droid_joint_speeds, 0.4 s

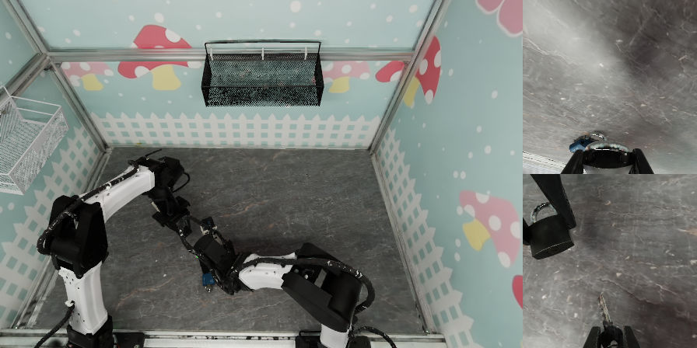R joints 60 101 50 7 19 27, 263 51 64, 61 43 -67, 47 -87 -12, 16. L joints -19 117 93 -75 19 -65, 318 141 82, -24 -26 -94, 75 -66 -1, 31. Camera -104 -107 893, 62 0 -78, 1 -100 1

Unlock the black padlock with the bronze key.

[0.00, 0.00, 0.00, 0.00, 0.00, 0.00, 0.89, 0.01, 0.01, 0.01, -0.01, 0.01, 0.02, 0.72]
